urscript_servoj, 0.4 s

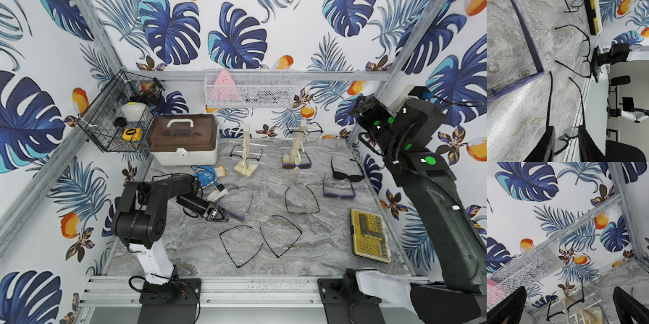R joints 2 74 87 -18 9 33, 419 -316 462, 99 -12 -11, -16 -83 -53, 92. L joints -6 107 58 -64 61 43, 226 131 87, -29 -85 -45, -41 -32 86, 26. Camera -53 61 794, 62 0 -78, 0 -100 0
servoj([0.0377, 1.2954, 1.5104, -0.3172, 0.1552, 0.5784]) # right
rq_move(0) # right
servoj([-0.1114, 1.8712, 1.0174, -1.1133, 1.0650, 0.7453]) # left
rq_move(183) # left

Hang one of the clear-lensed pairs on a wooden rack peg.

servoj([-0.1115, 1.8746, 1.0129, -1.1253, 1.0699, 0.7479]) # left
rq_move(185) # left
